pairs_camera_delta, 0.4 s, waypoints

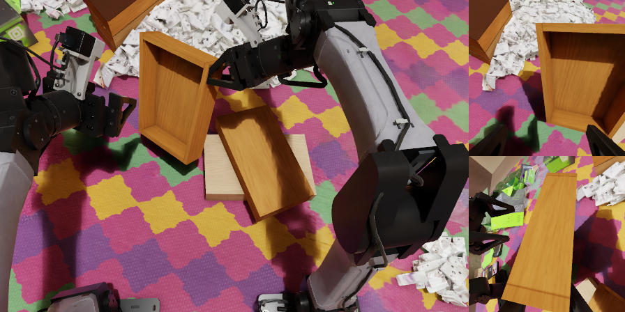R -34 -143 578, -88 13 46, 39 -38 84, 40. L -215 -104 567, 33 -37 87, 91 36 -20, 83. Camera 716, 8 -44 -90

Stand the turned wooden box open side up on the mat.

R: position x=-4 y=-1 z=-9 rotation rx=-0.1 ry=-3.0 rz=-0.1 grip=-40 | L: position x=+0 y=-1 z=-1 rotation rx=+0.4 ry=-0.2 rz=+0.1 grip=-1
